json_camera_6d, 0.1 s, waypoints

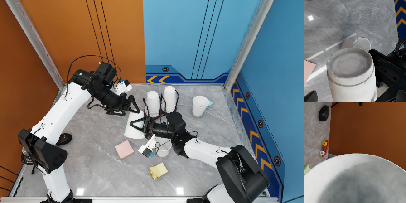R -76 109 754, -97 -11 20, -13 -43 -89, 79. L -94 45 739, 63 51 58, 74 -15 -66, 89. Camera 878, 0 -64 -77
{"right": {"position": [-0.076, 0.109, 0.754], "rotation": [-0.182, 0.895, -0.408, -0.131, -0.433, -0.892], "gripper": 0.079}, "left": {"position": [-0.094, 0.045, 0.739], "rotation": [0.249, -0.845, 0.473, 0.736, -0.152, -0.660], "gripper": 0.089}}

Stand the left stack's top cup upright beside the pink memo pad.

{"right": {"position": [-0.074, 0.116, 0.756], "rotation": [-0.199, 0.732, -0.651, -0.078, -0.674, -0.735], "gripper": 0.068}, "left": {"position": [-0.108, 0.034, 0.728], "rotation": [0.232, -0.895, 0.381, 0.807, -0.042, -0.589], "gripper": 0.090}}
